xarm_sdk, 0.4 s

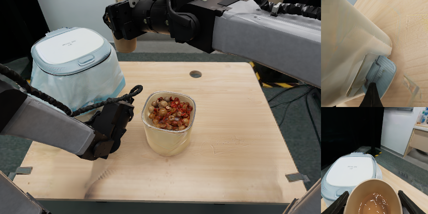R 385 100 358, 69 66 -29, 69 -72 0, 71. L 328 190 43, 76 32 -56, -18 -74 -65, 0. Camera -77 0 568, 67 2 -75, 2 -100 0
right.set_servo_cartesian([385.4, 100.1, 358.2, -179.8, -72.9, 43.6])
right.set_gripper_position(643)
left.set_servo_cartesian([328.5, 190.2, 42.9, -130.8, -30.3, -43.9])
left.set_gripper_position(0)

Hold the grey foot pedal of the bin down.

right.set_servo_cartesian([386.4, 101.3, 356.4, -179.5, -72.5, 43.4])
right.set_gripper_position(623)
left.set_servo_cartesian([319.9, 195.0, 30.4, -131.7, -27.5, -43.5])
